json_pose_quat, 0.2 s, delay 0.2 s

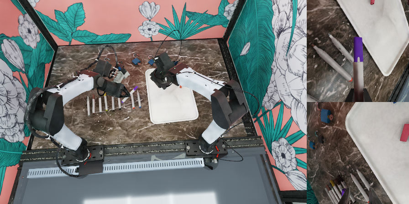R 338 -71 128, 46 36 -82, -52 -64 -57, 25. L 276 77 97, 2 -66 -75, -46 -67 58, 11. Camera -193 -45 888, 47 -1 -88, -6 -100 -2
{"right": {"position": [0.338, -0.071, 0.128], "rotation": [0.260, -0.891, 0.338, -0.157], "gripper": 0.025}, "left": {"position": [0.276, 0.077, 0.097], "rotation": [0.340, 0.910, -0.219, 0.093], "gripper": 0.011}}

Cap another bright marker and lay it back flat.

{"right": {"position": [0.343, -0.133, 0.102], "rotation": [0.148, -0.948, 0.264, -0.094], "gripper": 0.026}, "left": {"position": [0.275, 0.091, 0.080], "rotation": [0.240, 0.954, -0.139, 0.119], "gripper": 0.000}}
